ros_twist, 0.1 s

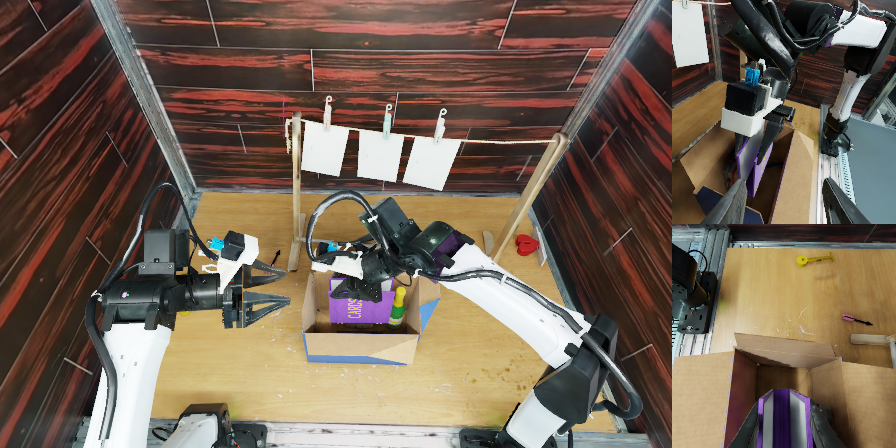R 241 62 266, 1 69 -72, 100 -1 0, 32. L 179 153 371, 19 -96 -20, -96 -23 18, 56. Camera -101 53 893, 63 2 -78, 3 -100 0

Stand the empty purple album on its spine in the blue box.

right_twist: {linear: {x: 0.008, y: -0.017, z: -0.132}, angular: {x: 0.00, y: 0.00, z: 0.00}}
right_gripper: {position: 0.022}
left_twist: {linear: {x: 0.000, y: 0.000, z: 0.000}, angular: {x: 0.00, y: 0.00, z: 0.00}}
left_gripper: {position: 0.057}
